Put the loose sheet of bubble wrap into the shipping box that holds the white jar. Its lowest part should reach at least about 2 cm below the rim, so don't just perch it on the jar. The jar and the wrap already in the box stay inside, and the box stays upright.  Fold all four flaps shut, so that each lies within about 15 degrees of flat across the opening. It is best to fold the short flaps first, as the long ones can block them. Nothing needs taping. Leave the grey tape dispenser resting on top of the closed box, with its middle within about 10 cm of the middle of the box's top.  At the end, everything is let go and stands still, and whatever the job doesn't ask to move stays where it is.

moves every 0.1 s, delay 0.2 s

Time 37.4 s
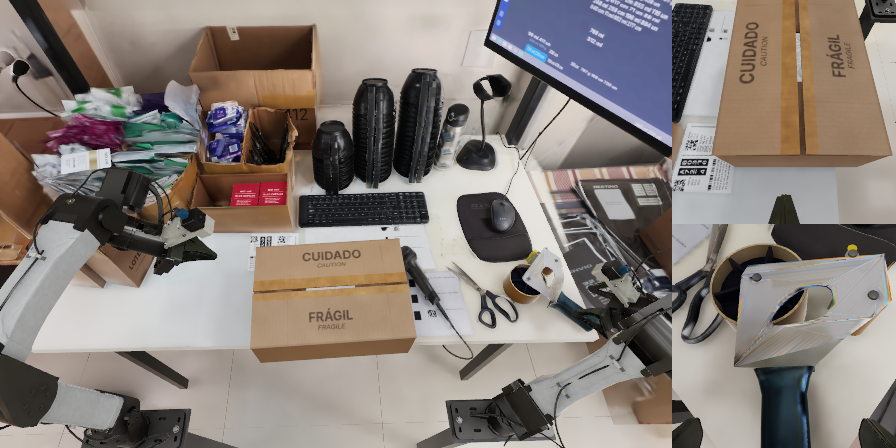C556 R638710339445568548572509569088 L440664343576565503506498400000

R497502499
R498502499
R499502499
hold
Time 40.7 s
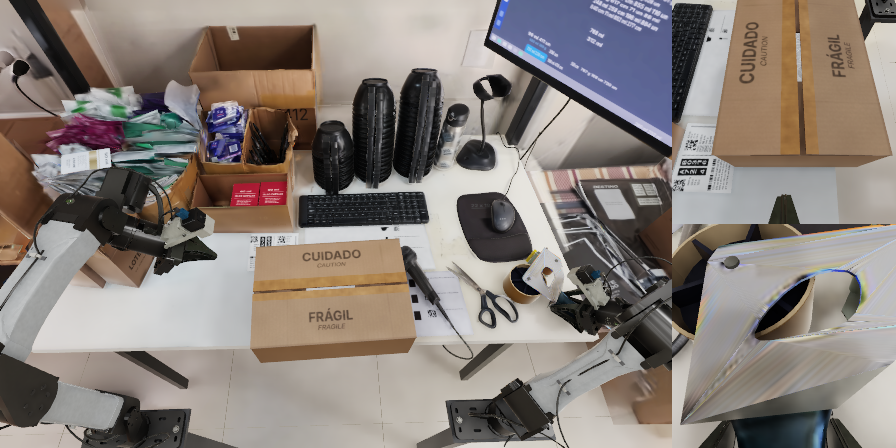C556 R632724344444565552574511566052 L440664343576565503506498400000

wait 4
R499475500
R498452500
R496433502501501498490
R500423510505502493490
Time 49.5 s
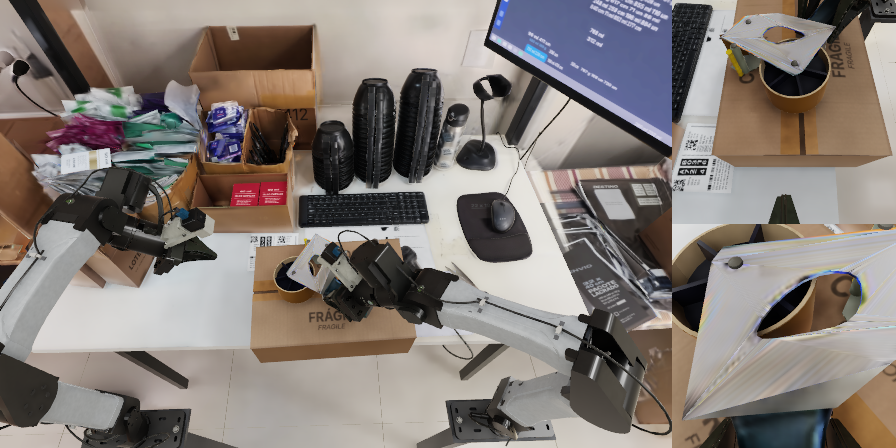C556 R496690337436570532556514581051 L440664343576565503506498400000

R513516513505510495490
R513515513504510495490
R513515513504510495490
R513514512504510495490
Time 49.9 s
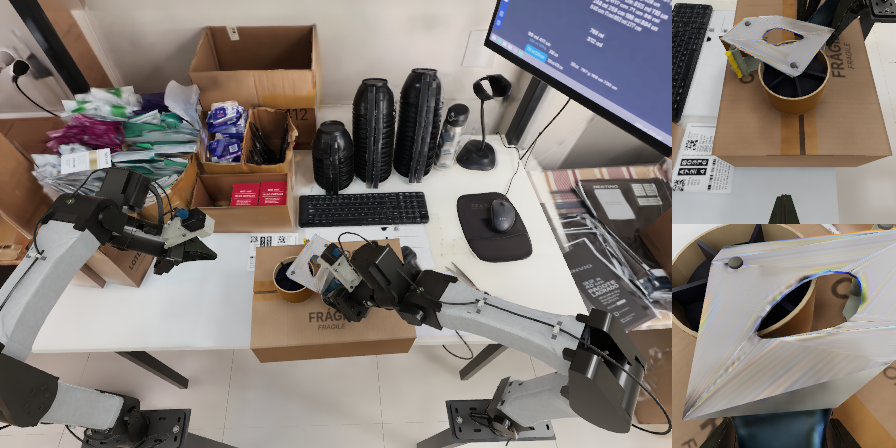C556 R495691337436569533556513582051 L440664343576565503506498400000

R514514512504510495490
R514513512504510494490
R514512512503509494490
R514511512502509494490
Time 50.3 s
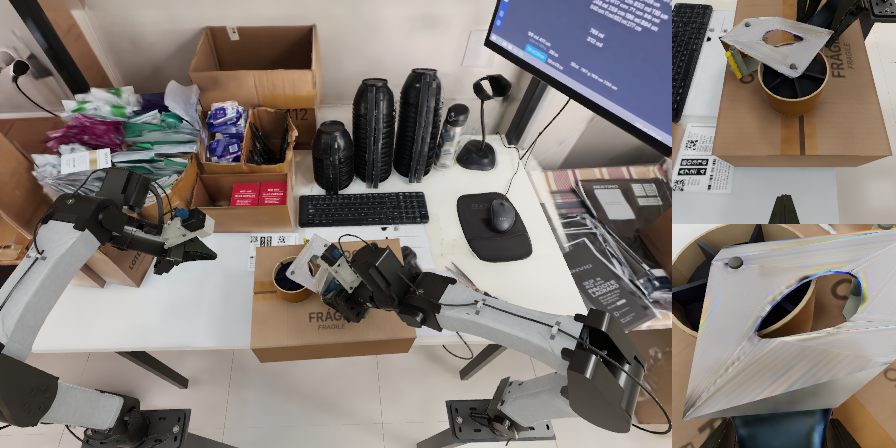C556 R495691337435568534557513581051 L440664343576565503506498400000

R514510511502509494490
R513509510502508495490
R513509510502508495490
R512508510501508495490
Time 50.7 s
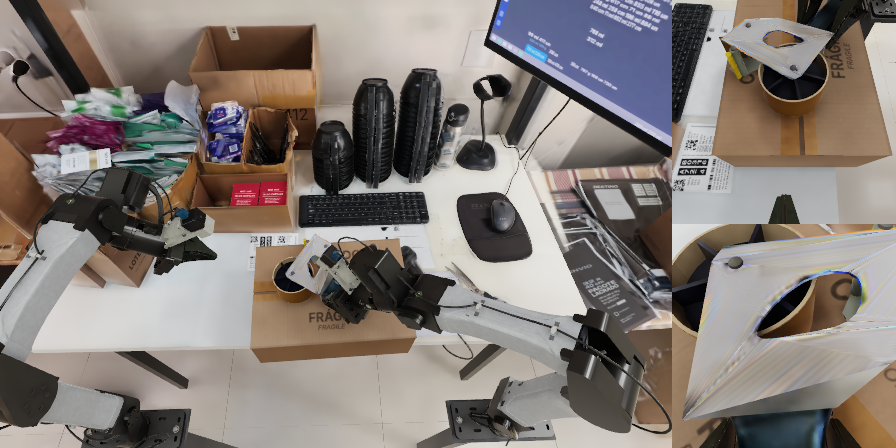C556 R495692337436568535557512581051 L440664343576565503506498400000

R512507510501507495490
R511507510501507496490
R511506510502507496490
R511507510501506496490
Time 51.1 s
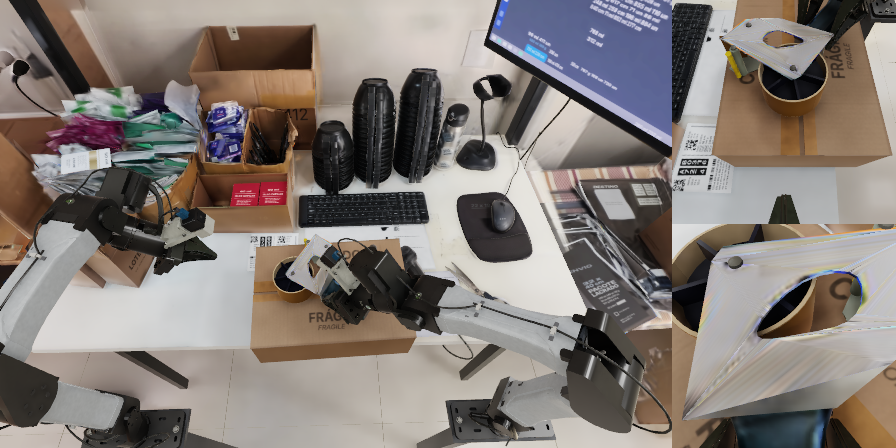C556 R495692337436568536558511581051 L440664343576565503506498400000

R510506509501506496490
R510506508501505496490
R509505508501505497490
R508505508502504497490
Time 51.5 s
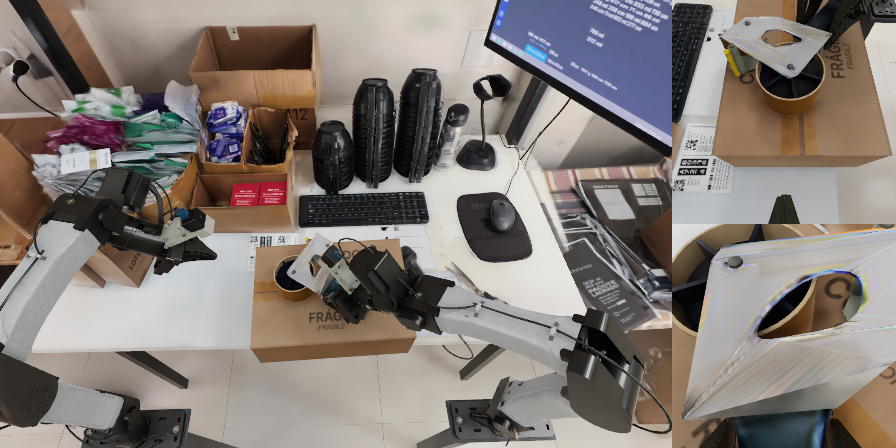C556 R495692337437568538559511580051 L440664343576565503506498400000

R508505507501504497490
R508505507501503497490
R508505507501503497490
R507504507502503497490
R507504507502503497533
R507504506502503497533
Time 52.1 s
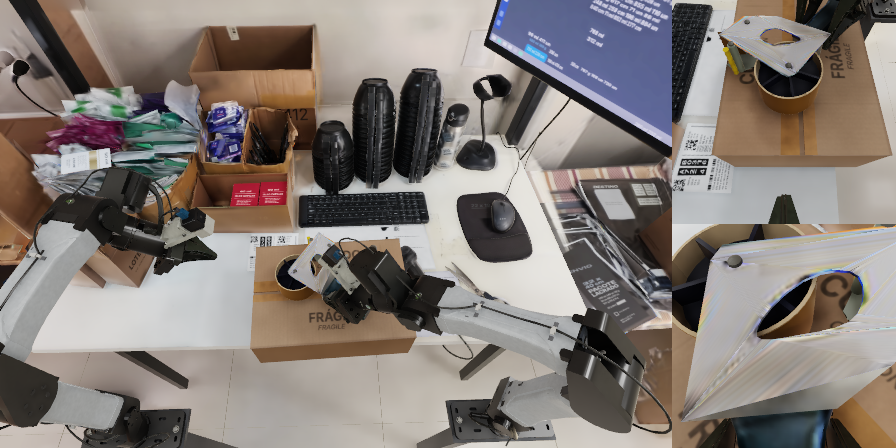C556 R496692338438568538560511579051 L440664343576565503506498400000

R504502505501501498526
R491493496501495502500
R489492495500494503500
R489492495500494503500
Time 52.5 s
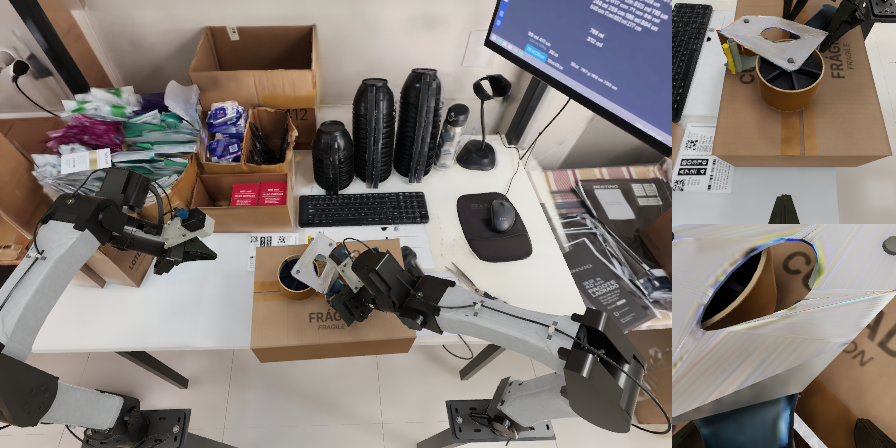C556 R501696341446572543567506574083 L440664343576565503506498400000

R498475489500494503500
R506456483500494502500
R513438482500495502500
R512422487502495504500
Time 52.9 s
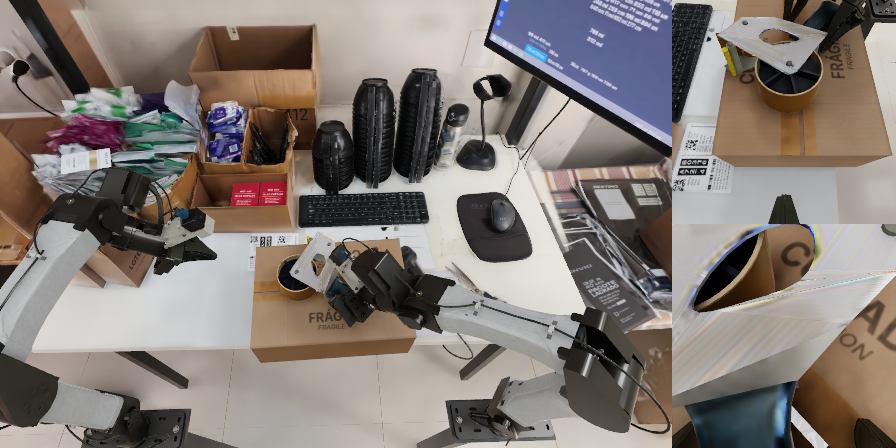C556 R504696338450577540567504574083 L440664343576565503506498400000

R513421492503495503500
R514427494502494500500
R510442494502494500500
R503453495502494502500
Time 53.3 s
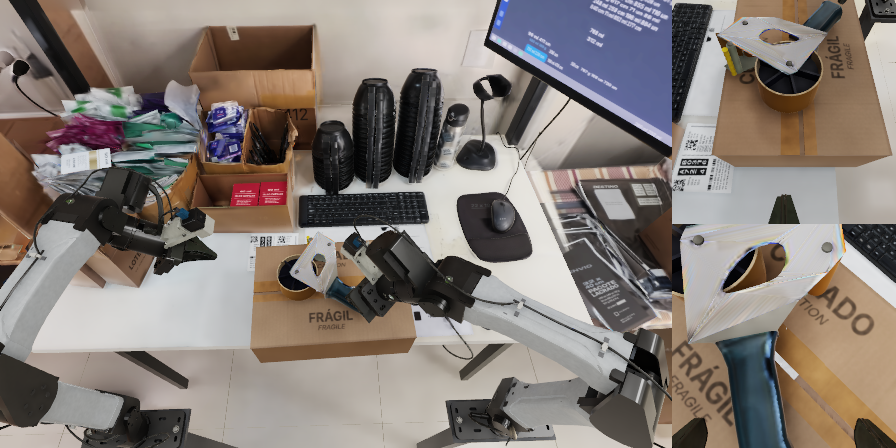C556 R513677336456581539567501574083 L440664343576565503506498400000

R497471494501494503500
R494482495501495504500
R492489494500495504500
R492490494500495504500
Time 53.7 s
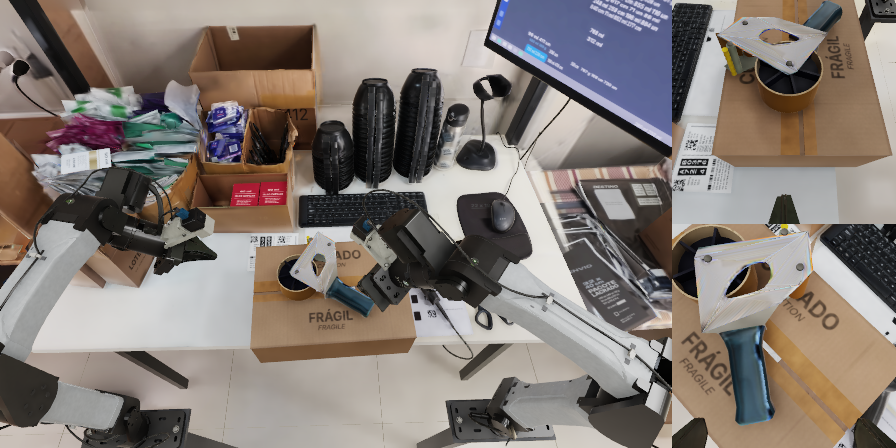C556 R516667337457581540567499574083 L440664343576565503506498400000

R492490494500495504500
R492490493500495504500
R493491493499496504500
R494493494499496503500
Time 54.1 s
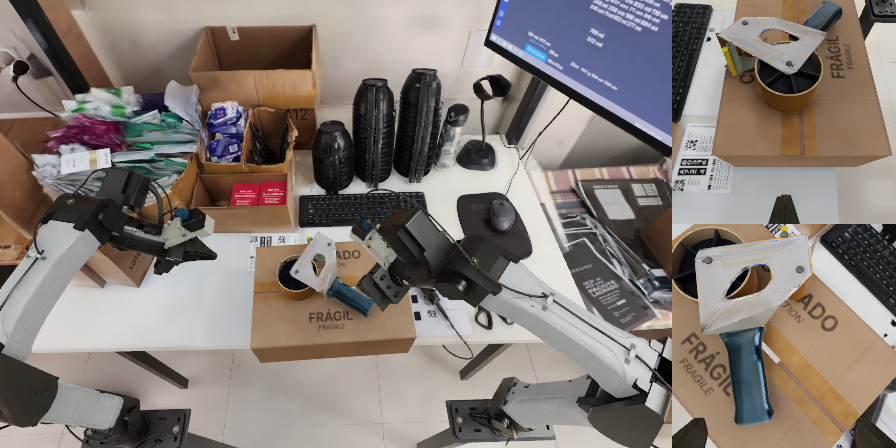C556 R516667337457581540566498575083 L440664343576565503506498400000

R496495495499497503500
R497498496
R498499497
R499499498
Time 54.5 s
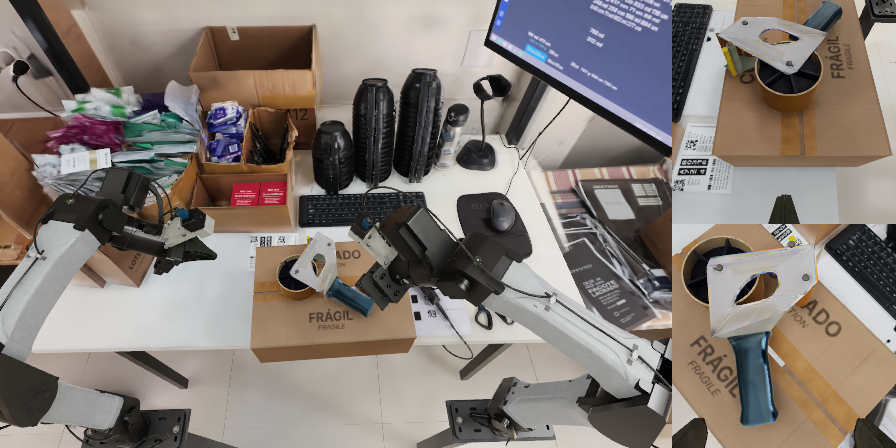C556 R515665336454580539564500577083 L440664343576565503506498400000

hold
hold
hold
hold
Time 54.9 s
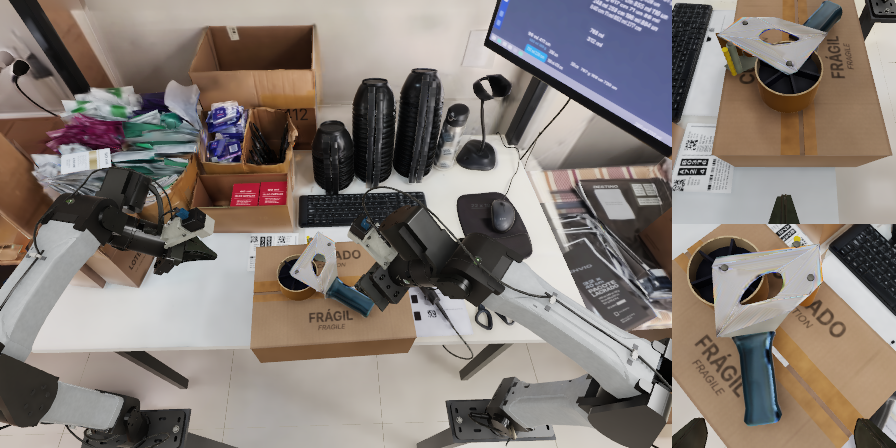C556 R514665336453580538564501577083 L440664343576565503506498400000

hold
hold
hold
hold
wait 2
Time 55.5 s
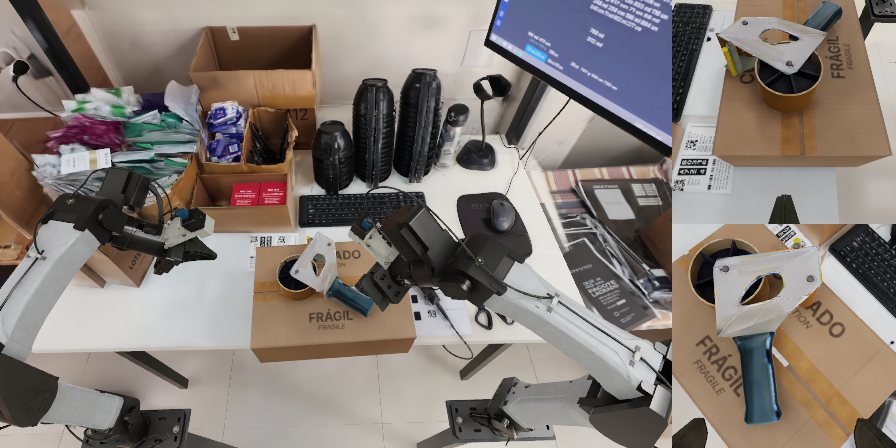C556 R515665336453580538564501577083 L440664343576565503506498400000

hold
hold
hold
hold
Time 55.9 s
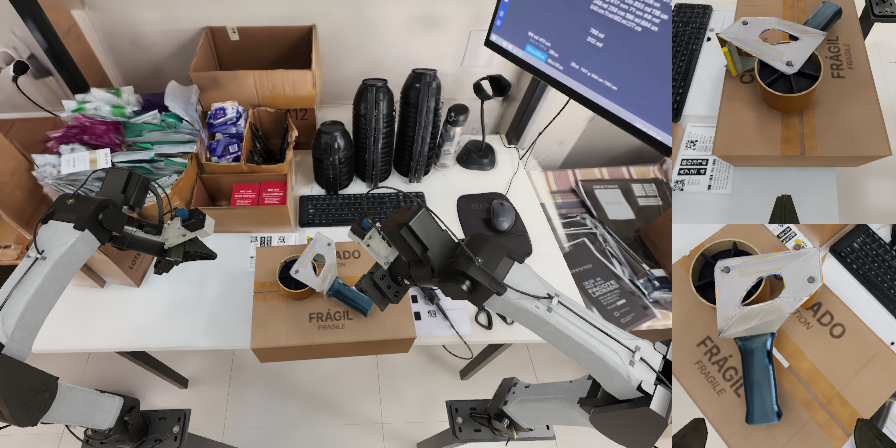C556 R514665336453579538564501577083 L440664343576565503506498400000

done
